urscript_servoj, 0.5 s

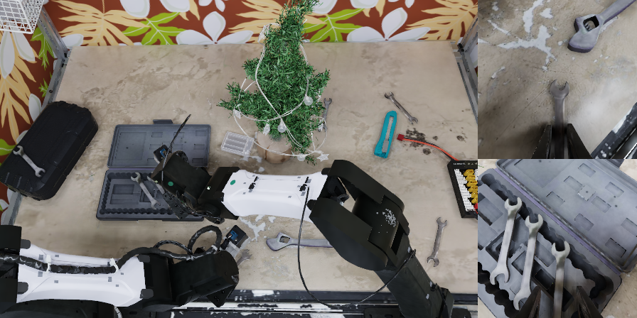R joints 64 126 90 -18 16 17, 277 170 43, 48 40 -78, 66 -76 2, 35. L joints -76 72 21 -7 -18 -30, 108 59 14, 41 -42 -81, -69 -72 3, 13. Camera -119 1 853, 50 5 -86, 2 -100 -4
servoj([1.1208, 2.1927, 1.5720, -0.3122, 0.2803, 0.3032]) # right
rq_move(156) # right
servoj([-1.3309, 1.2630, 0.3673, -0.1175, -0.3100, -0.5274]) # left
rq_move(220) # left

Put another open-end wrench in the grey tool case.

servoj([0.9793, 1.6055, 1.0593, -0.2426, -0.1271, -0.1172]) # right
rq_move(99) # right
servoj([-1.3294, 1.2799, 0.3539, -0.1410, -0.3129, -0.5243]) # left
rq_move(255) # left
